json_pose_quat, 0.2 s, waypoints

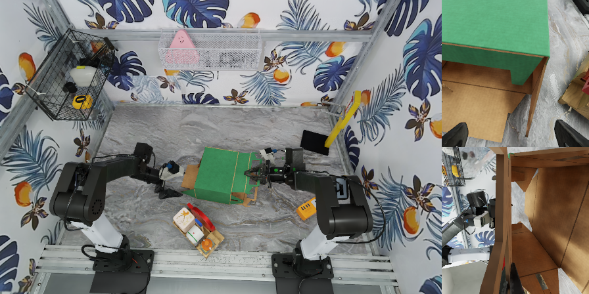R 297 -122 116, 14 96 -25, -4 -25 -97, 3. L 274 137 63, 1 -82 -57, -100 -2 2, 91. Camera -116 -43 903, 56 3 -83, 3 -100 -1
{"right": {"position": [0.297, -0.122, 0.116], "rotation": [0.610, -0.789, 0.059, -0.042], "gripper": 0.003}, "left": {"position": [0.274, 0.137, 0.063], "rotation": [0.330, 0.636, -0.618, 0.324], "gripper": 0.091}}

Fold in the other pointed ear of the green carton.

{"right": {"position": [0.296, -0.123, 0.114], "rotation": [0.610, -0.789, 0.061, -0.040], "gripper": 0.000}, "left": {"position": [0.300, 0.131, 0.040], "rotation": [0.321, 0.647, -0.610, 0.326], "gripper": 0.092}}
